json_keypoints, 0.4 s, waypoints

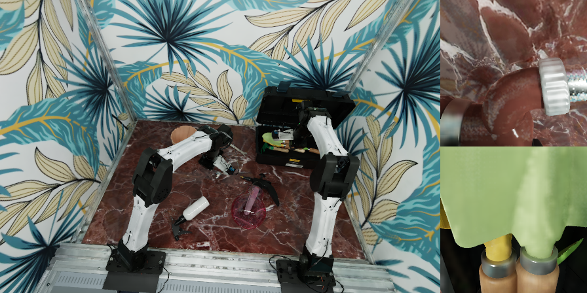R 502 -314 133, 25 -4 -97, 96 -8 25, 40. L 386 70 89, 20 7 -98, -87 48 -14, 28. Camera -101 20 817, 64 1 -77, 6 -100 3
{"right": {"points": [472.2, -308.8, 249.2, 473.1, -311.4, 125.6, 530.9, -316.2, 140.6]}, "left": {"points": [362.2, 61.8, 206.6, 365.8, 81.6, 85.9, 406.9, 58.9, 92.8]}}

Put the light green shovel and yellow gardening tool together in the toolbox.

{"right": {"points": [491.3, -354.7, 240.7, 513.6, -357.6, 122.4, 532.8, -358.7, 127.7]}, "left": {"points": [364.9, 43.7, 167.9, 381.3, 54.8, 49.1, 398.5, 45.1, 52.3]}}
